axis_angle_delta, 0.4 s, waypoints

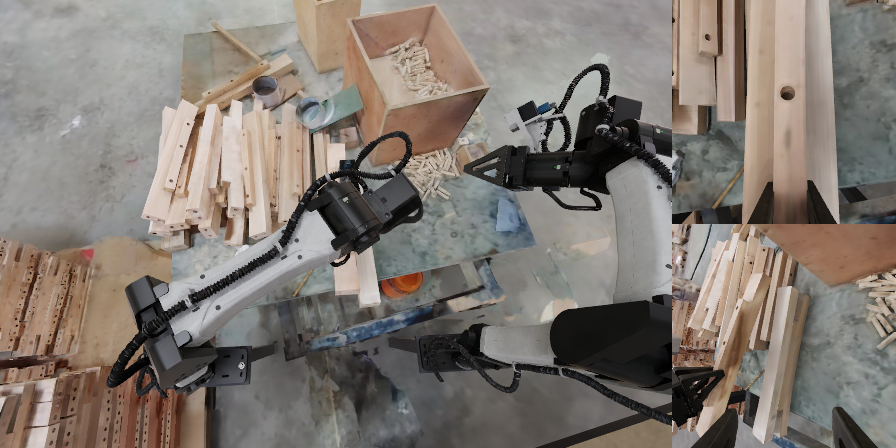R 335 -285 267, 39 68 -61, 22 -72 -66, 60. L 271 -34 190, 43 0 -90, 1 -100 1, 19. Camera 57 12 735, 36 -4 -93, -5 -100 2

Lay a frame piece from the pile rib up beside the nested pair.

right position: 0.0 0.0 0.0; rotation: 0.68 -0.72 0.14 0.1; gripper: 6.1
left position: -2.7 -11.9 -6.3; rotation: 0.10 -0.96 0.27 9.4; gripper: 0.0
